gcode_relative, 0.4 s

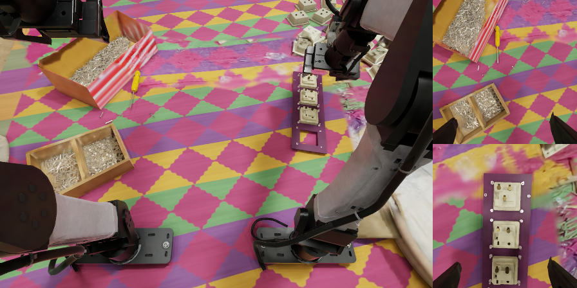R 405 -283 117, 38 -4 -92, -16 -99 -2, 83. L 273 229 317, 48 -3 -88, 0 -100 3, 92. Camera -86 1 565, 52 -1 -85, 0 -100 1

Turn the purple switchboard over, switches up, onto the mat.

T1 G91 G1 X3.5 Y-1.8 Z-42.9 A-0.4 B0.6 C-0.7 S82.8
